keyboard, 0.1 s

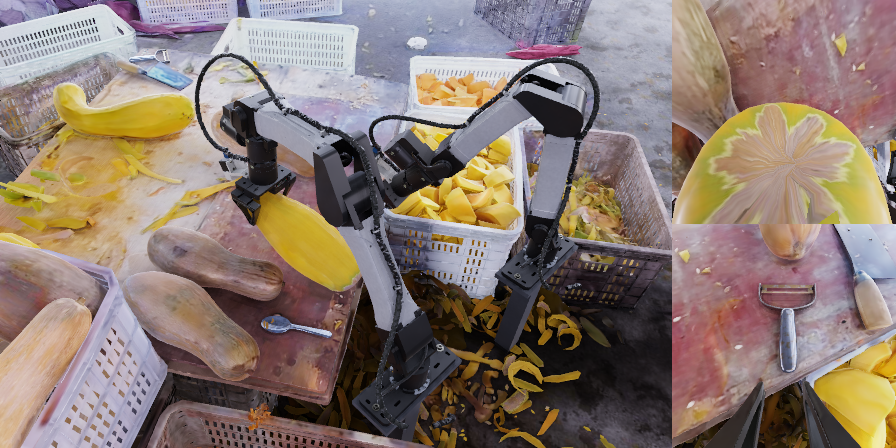R 109 853 996, -51 76 41, 61 -2 79, 39. L -143 748 834, -3 100 1, 60 1 80, 83. Camera 1210, 0 69 73, 100 -1 0

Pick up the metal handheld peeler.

R> a2 f4 w1 L> x41
